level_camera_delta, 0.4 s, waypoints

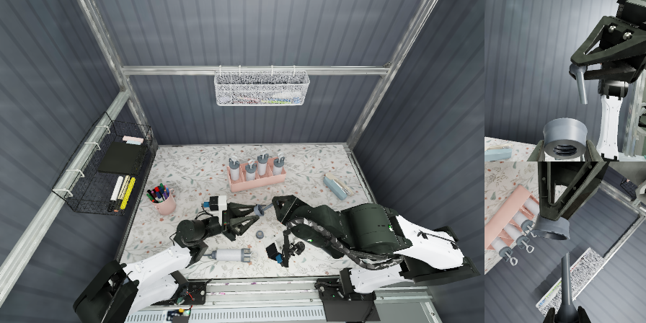R 94 488 270, -46 50 73, -70 -71 4, 19. L 32 561 277, 91 -41 12, 7 -14 -99, 31. Camera 900, 0 77 64, 100 0 0

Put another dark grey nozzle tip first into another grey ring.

R500494503503503504486 L490480494506497490489
